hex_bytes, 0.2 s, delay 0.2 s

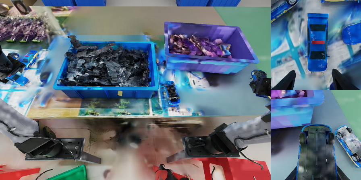R 551 455 327, 21 70 69, 97 -5 -25, 49. L -588 490 394, -37 91 15, 35 -1 93, 69. Camera 556, 1 84 54, 100 -1 0

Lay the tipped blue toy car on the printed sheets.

8177EB7D480C7F2808F0A8008018058067F78023E8
